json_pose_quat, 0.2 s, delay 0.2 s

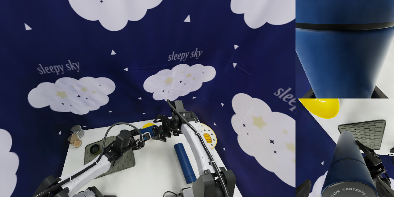R 301 -76 246, 18 67 -72, -98 8 -17, 92. L 311 -1 170, 69 -56 -46, -71 -41 -57, 65. Camera -59 -38 865, 70 0 -72, 0 -100 0
{"right": {"position": [0.301, -0.076, 0.246], "rotation": [0.323, -0.649, 0.662, 0.192], "gripper": 0.092}, "left": {"position": [0.311, -0.001, 0.170], "rotation": [0.002, -0.659, 0.544, -0.520], "gripper": 0.065}}

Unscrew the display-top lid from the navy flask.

{"right": {"position": [0.297, -0.077, 0.244], "rotation": [0.320, -0.647, 0.664, 0.194]}, "left": {"gripper": 0.024}}
